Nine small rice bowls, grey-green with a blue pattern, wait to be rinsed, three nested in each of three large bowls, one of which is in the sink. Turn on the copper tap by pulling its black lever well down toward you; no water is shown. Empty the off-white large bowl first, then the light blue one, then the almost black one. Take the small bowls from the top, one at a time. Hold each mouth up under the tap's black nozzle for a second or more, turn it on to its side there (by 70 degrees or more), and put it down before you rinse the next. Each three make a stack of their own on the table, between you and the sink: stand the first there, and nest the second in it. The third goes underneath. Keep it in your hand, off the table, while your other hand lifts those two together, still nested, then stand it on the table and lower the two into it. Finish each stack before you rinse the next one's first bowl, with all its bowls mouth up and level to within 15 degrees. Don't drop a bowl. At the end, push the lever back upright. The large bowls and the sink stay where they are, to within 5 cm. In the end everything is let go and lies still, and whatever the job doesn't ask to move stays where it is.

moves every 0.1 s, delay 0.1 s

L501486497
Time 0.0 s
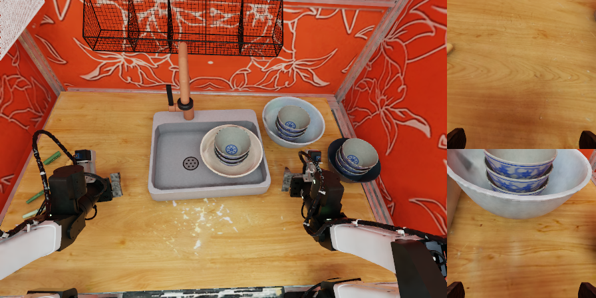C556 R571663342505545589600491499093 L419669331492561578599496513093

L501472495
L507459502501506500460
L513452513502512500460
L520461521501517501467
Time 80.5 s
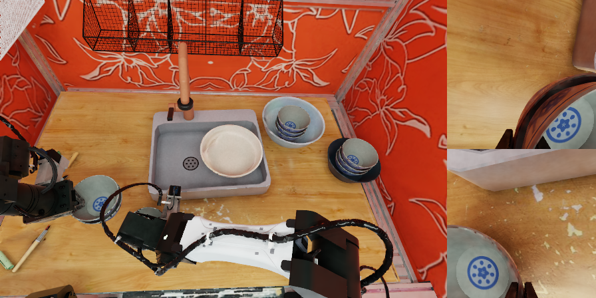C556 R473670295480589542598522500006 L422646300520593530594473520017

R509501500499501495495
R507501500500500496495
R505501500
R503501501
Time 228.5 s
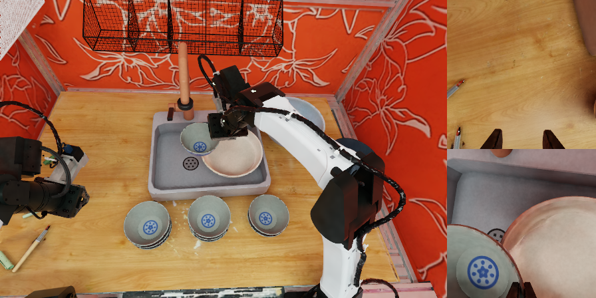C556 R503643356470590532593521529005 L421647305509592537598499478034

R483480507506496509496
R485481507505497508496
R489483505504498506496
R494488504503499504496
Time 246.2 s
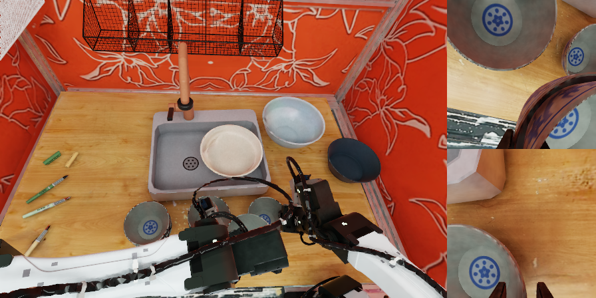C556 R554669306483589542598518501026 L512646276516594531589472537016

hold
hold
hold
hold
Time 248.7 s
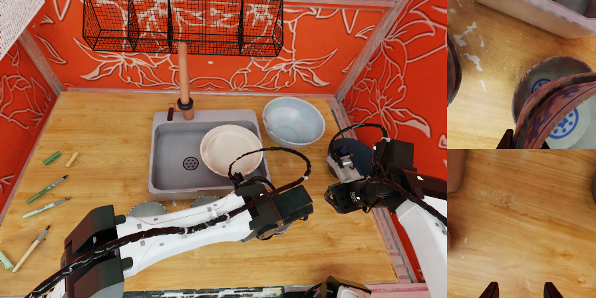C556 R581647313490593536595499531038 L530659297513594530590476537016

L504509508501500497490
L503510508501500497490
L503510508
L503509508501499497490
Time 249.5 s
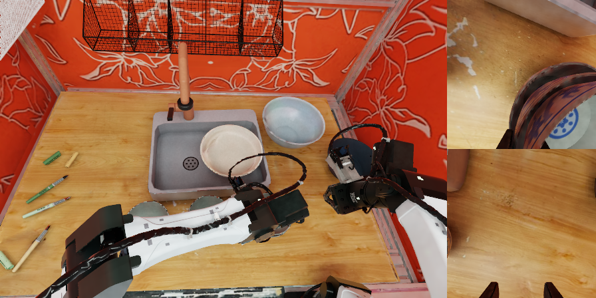C556 R581647312489593536595499531038 L530664298515594531589474537016

L500503506
L500503506
L500503506
L500502506
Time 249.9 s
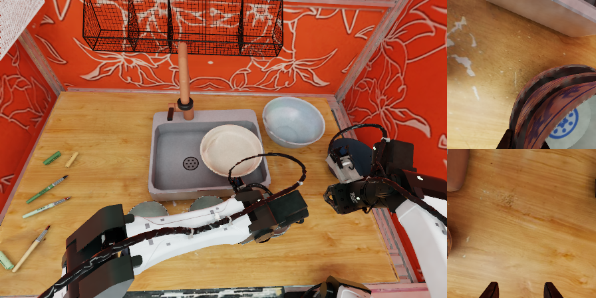C556 R581647312489593536595499531038 L531664298515594531589473537016

L500502505
L500501504
hold
hold
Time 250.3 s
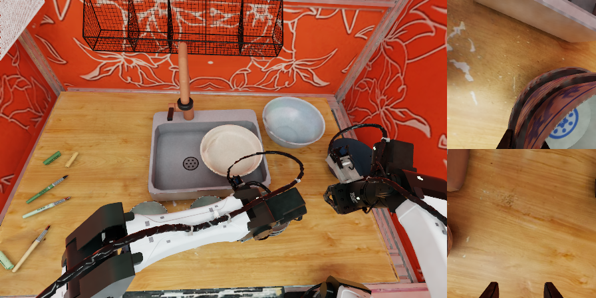C556 R581647312489593536595499531038 L530665299516594532589472537016

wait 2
L500500499500501500519
L500500499500501500519
L500500499500500500516
L496501498
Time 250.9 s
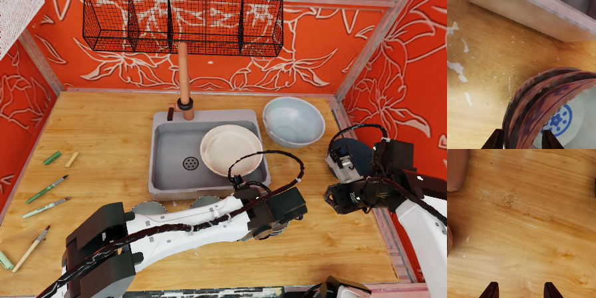C556 R581647312489593536595499531038 L532664300518593532588470537034

L495502498
L495502497
L495502497
L495501498
L496501498
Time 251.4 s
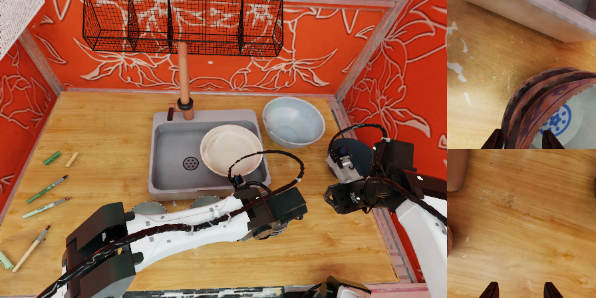C556 R581647312489593536595499531038 L531665300517593532588471537034

L497501498
L498500499
hold
hold
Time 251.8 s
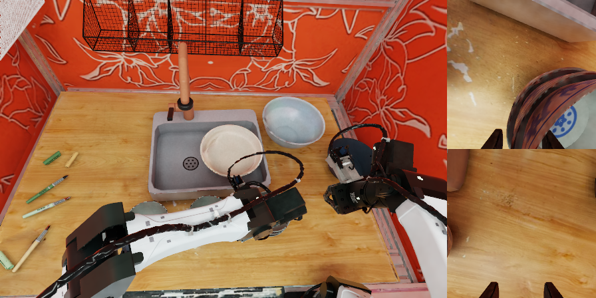C556 R581647312489593536595499531038 L531665300516594532589472537034

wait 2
L500486497
L499472495
L495459498503501500500
L494448503506502499500
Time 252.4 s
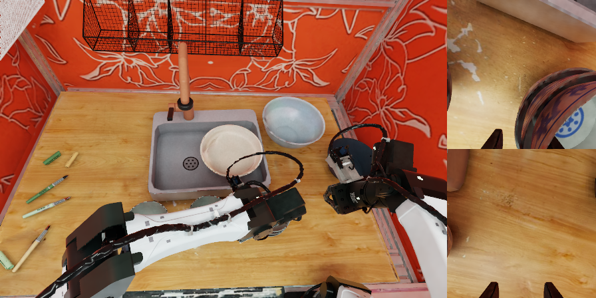C556 R581647312489593536595499531038 L529663299513594531589475538034

L485450512510504500500
L478456521514505502500
L472467530516506503500
L467478536517506505500
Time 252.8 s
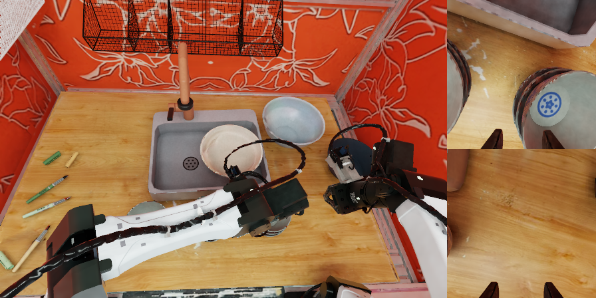C556 R581647312489593536595499531038 L524651301515592537591473532034

L467485541518506505475
L473485543519506504475
L477483543520507502487
L478482544521508501500
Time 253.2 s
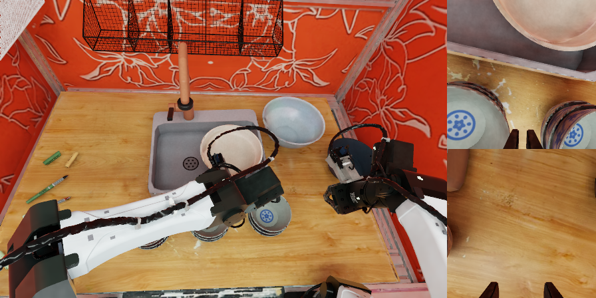C556 R581647312489593536595499531038 L511651310509588547594477524008

L477483544522508501500
L478483545523508502500
L480483545523508501500
L481484546523508501500
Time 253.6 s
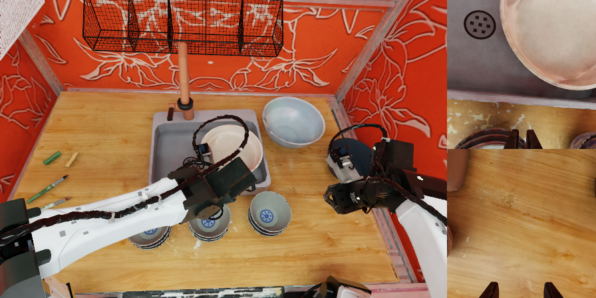C556 R581647312489593536595499531038 L500652320509581557597480514008

L480484546524507501500
L481484546525507501500
L482483546525508501500
L482481546526508501500
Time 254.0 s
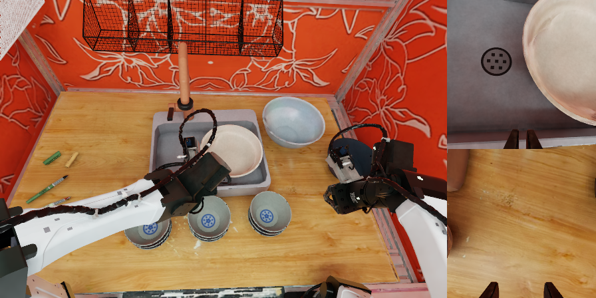C556 R581647312489593536595499531038 L490655329508573567599484505008

L482479547527508500500
L483478547527508500500
L484477547527509500500
L486475547528510499500
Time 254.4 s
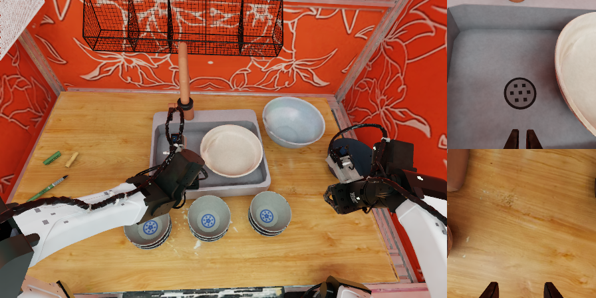C556 R581647312489593536595499531038 L478658339508563578600491497008

L497474536523509498500
L499475533522509498500
L501479531520508499500
L497486529519508500500
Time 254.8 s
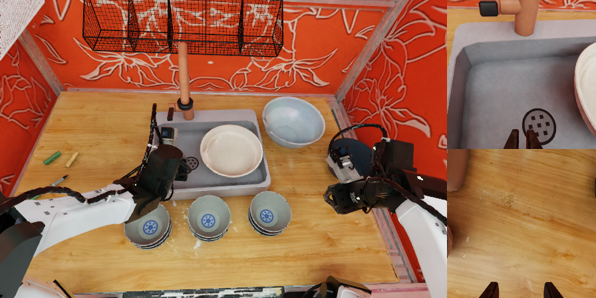C556 R581647312489593536595499531038 L474656347513550586599494489008

L496488524515505499500
L499484521515505498500
L502481520515506498500
L500483520514505498500
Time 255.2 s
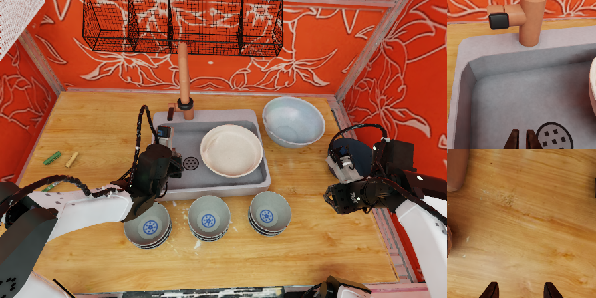C556 R581647312489593536595499531038 L470657351515544588599497485008

L499486518513504498500
L500486516512504498500
L501486515512504498500
L500486516512503498500
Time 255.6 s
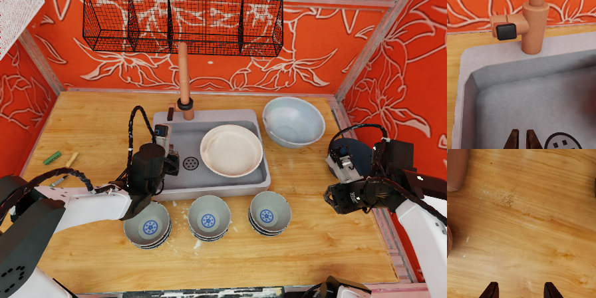C556 R581647312489593536595499531038 L468658354516541590598499482008

L499486515512503498500
L501486513510502498500
L503485510509502498500
L504484509509502498500
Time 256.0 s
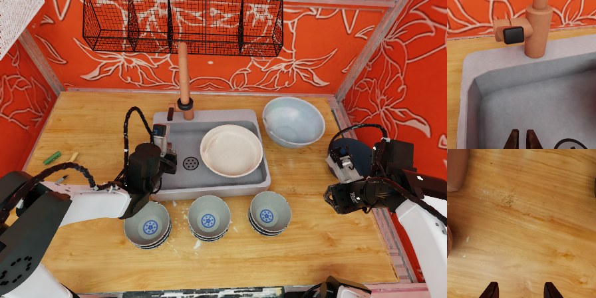C556 R581647312489593536595499531038 L467658356517538591598501481008

L504484509508502497500
L504485508508501497500
L503486508507501497500
L503487507507501498500
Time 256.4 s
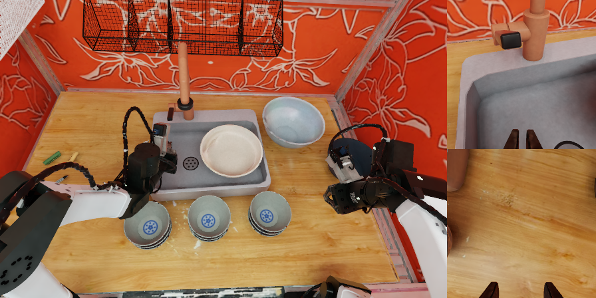C556 R581647312489593536595499531038 L467657356518536591598501480008

L502488506506500498500
L502489505505500498500
L501492504503500498500
L501495502
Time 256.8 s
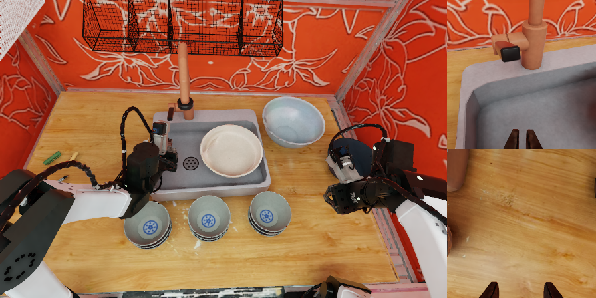C556 R581647312489593536595499531038 L467655358519532593598501480008

L501497502
L501498501
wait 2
L500497511
L500496522500501501500
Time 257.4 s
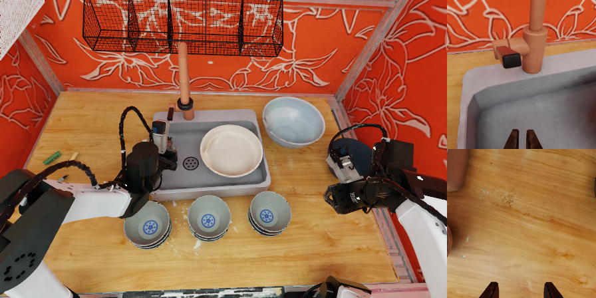C556 R581647312489593536595499531038 L467654359519530593598500480008

L498497530
L497501530499501503500
L499501525497502503500
L500499522496502503500
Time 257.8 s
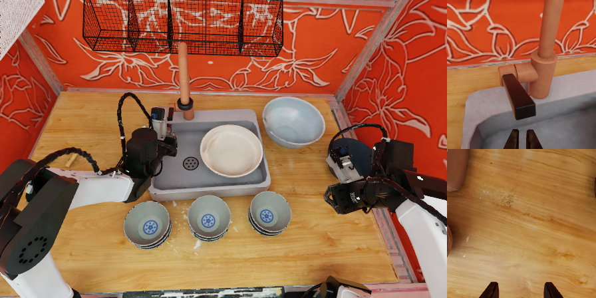C556 R581647312489593536595499531038 L466650370518527595598500481008

L501491518496502503500
L500483515497501503500
L499475517
L498471520
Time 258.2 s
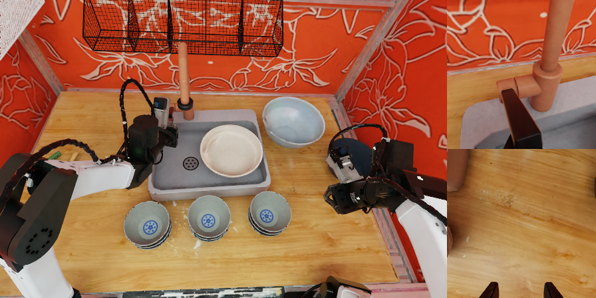C556 R581647312489593536595499531038 L466648375519532593598502480008

L498470523
L498470527
L498477524
L499483519
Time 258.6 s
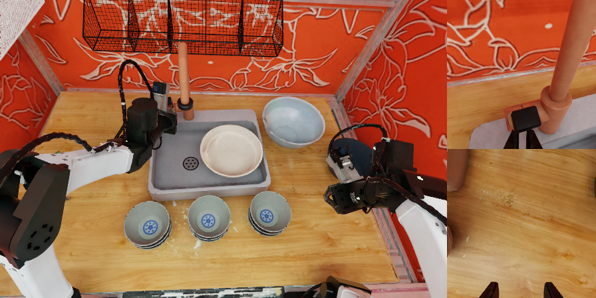C556 R581647312489593536595499531038 L465641383518532593598502480008

L500488513
L500490511
L500491508
L500492508
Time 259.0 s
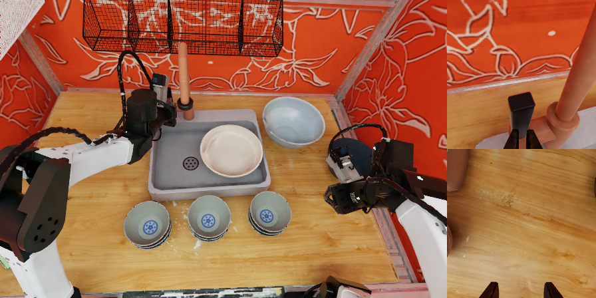C556 R581647312489593536595499531038 L465640386518532593598502480008

L500491509
L500491511
L501492509
L501492505
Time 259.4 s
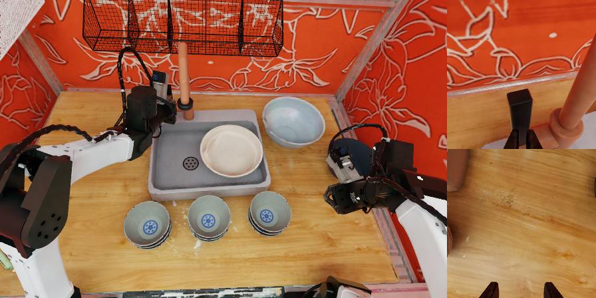C556 R581647312489593536595499531038 L465639388518533593598502480008

L501492505
L501493505
L501493505
L501492505
L501493505
L501492504
L501492505
L501493505
L501492505
L501492505
L500493504
L497489493
L494486481
L489486470
L485482461
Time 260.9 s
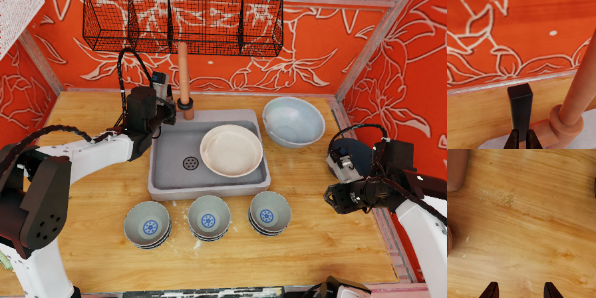C556 R581647312489593536595499531038 L463641384518535592598502480008

L483478462504501499540
L482479463505501498540
L480484464504500499525
L480490463503500499500
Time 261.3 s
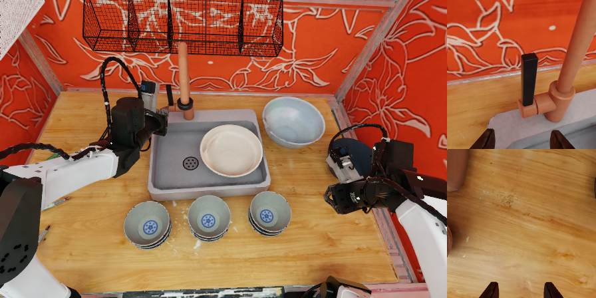C556 R581647312489593536595499531038 L458638373518533593598502480048

L482490465
L484490469503501499500
L487490474503501500500
L492492482
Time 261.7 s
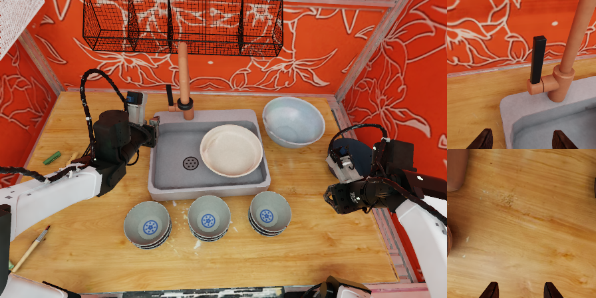C556 R581647312489593536595499531038 L453636363518532593598502480050

L494495484
L494496485
L493497484
L493495485
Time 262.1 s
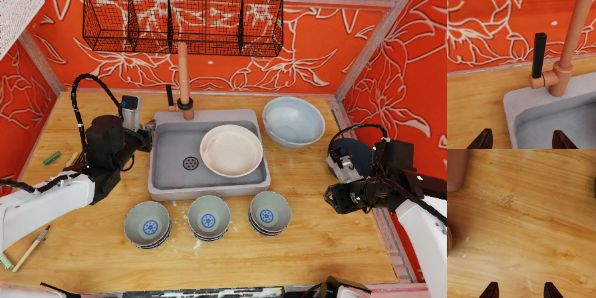C556 R581647312489593536595499531038 L452636360518532593598502480050

L494495486
L494497486
L494498486
L495499487
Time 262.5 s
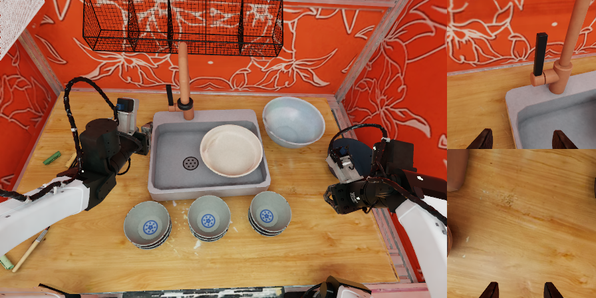C556 R581647312489593536595499531038 L451635357518531593598502480050

L496499490
L497499492
L498499493
L498499493
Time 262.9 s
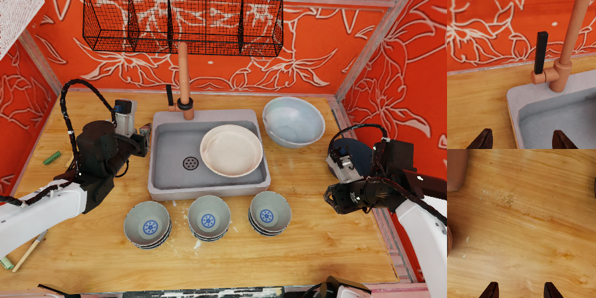C556 R581647312489593536595499531038 L450635356518531593598502480050

L498499493
L498499494
L499499497
hold
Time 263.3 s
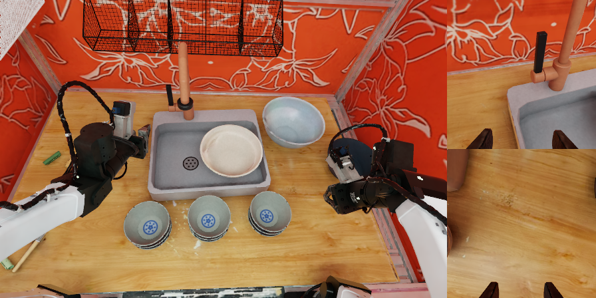C556 R581647312489593536595499531038 L450634355519530593598502480050

hold
hold
hold
hold
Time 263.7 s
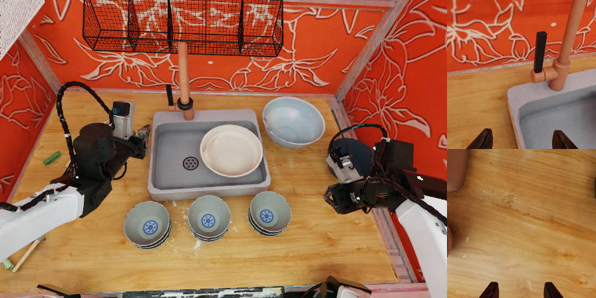C556 R581647312489593536595499531038 L450634355519530593598502480050

hold
hold
hold
hold
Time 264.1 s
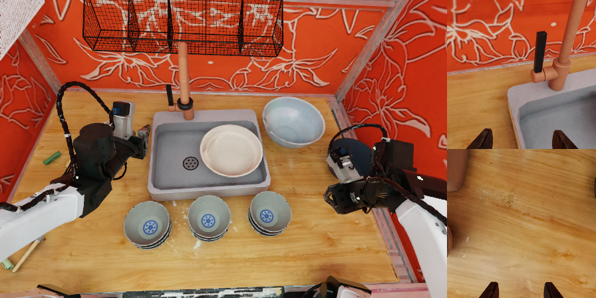C556 R581647312489593536595499531038 L450635355519530593598502480050

hold
hold
hold
hold
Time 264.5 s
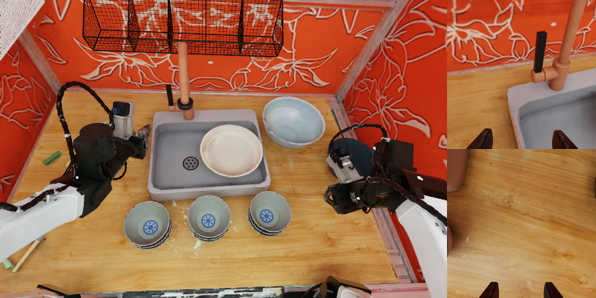C556 R581647312489593536595499531038 L450635355519530593598502480050

done
